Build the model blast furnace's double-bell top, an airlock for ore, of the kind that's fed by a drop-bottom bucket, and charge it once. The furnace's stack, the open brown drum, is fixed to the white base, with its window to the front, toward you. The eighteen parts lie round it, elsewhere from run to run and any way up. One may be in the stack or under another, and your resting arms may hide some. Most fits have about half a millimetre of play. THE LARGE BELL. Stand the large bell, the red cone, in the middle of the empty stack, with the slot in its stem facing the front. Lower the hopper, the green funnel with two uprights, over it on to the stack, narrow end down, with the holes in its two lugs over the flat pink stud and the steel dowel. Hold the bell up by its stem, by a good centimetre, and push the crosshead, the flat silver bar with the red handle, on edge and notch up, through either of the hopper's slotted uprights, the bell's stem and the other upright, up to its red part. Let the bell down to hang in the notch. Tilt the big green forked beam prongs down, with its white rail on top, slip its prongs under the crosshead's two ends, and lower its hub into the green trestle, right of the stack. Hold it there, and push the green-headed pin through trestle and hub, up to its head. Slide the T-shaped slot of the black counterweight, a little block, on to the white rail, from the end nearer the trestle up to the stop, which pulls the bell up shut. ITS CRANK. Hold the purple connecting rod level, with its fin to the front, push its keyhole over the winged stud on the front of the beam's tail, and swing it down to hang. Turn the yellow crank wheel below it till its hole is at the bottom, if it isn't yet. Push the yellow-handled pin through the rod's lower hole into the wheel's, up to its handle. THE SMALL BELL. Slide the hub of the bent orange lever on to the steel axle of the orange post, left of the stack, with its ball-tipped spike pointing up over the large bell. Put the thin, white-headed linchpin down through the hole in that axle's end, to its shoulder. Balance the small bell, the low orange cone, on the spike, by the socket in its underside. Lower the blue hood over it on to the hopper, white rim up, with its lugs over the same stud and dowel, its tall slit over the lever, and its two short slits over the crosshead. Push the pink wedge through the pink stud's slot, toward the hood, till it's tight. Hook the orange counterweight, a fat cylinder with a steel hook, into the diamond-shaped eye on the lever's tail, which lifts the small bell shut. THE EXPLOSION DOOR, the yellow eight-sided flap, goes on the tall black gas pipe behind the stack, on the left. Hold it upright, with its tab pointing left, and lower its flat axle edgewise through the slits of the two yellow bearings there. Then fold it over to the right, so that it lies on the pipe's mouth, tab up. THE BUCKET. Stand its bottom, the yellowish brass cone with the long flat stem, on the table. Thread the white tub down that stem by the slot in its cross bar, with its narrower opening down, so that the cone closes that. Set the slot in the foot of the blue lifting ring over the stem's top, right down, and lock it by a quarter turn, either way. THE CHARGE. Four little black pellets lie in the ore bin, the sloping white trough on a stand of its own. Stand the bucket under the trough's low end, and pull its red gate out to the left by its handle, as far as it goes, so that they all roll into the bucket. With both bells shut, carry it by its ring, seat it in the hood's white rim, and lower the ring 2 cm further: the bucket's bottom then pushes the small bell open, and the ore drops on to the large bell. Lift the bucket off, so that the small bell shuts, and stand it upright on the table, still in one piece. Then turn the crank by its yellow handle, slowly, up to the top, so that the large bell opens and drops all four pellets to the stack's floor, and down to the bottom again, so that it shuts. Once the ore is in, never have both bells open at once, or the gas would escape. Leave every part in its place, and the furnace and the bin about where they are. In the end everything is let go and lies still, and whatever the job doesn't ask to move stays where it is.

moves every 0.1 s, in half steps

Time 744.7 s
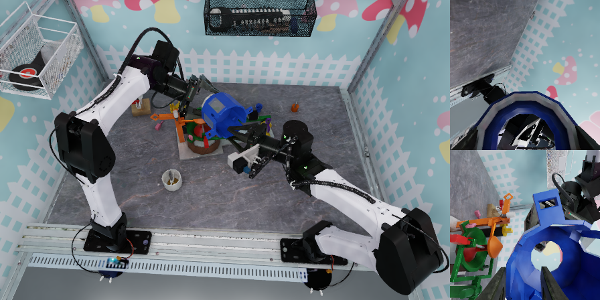C557 R505652359412508547501402520032 L495645379591539486541420544078

R577506452496498496500
R554518465494496494500 L498504502
R545536473480504497500 L498504502
R545552481466514500500 L498504502
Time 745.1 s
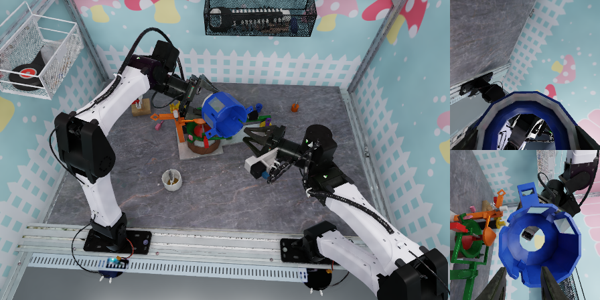C557 R514647354413506549504402518032 L495644379591538485541420544078

R556554491458526506500 L494500508513494513490
R558544497455534511500 L491496513521490525490
R554548505451538513500 L487490519532488534490
R557554511447540513500 L485484519536488538490
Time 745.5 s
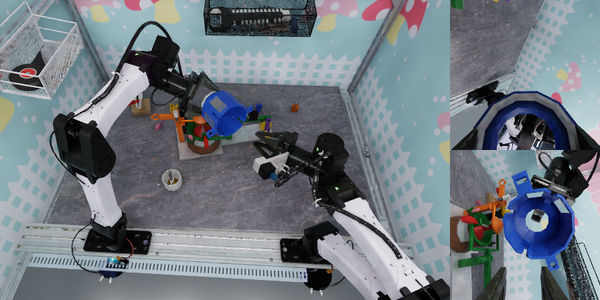C557 R521648351419508558513406531032 L494643381588547492546420538078

R561554513447542513500 L481490519536486542490
R563552512447544513500 L477500521535484546490
R561548511449544513500 L475504523535482548490
R561540509451544515500 L474504528537482548490
